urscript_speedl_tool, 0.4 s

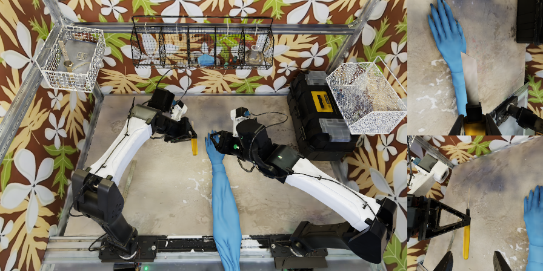R 53 653 413, -58 52 63, 77 60 22, 38. L -33 712 455, 64 75 16, 77 -63 -9, 21. Camera 943, 1 84 54, 100 -1 0

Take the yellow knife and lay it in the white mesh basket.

speedl(in_tool([0.002, -0.002, 0.000, 0.00, 0.01, 0.00]), a=5) # right
rq_move(147) # right
speedl(in_tool([0.029, 0.053, 0.018, -0.16, 0.01, 0.10]), a=5) # left
rq_move(214) # left
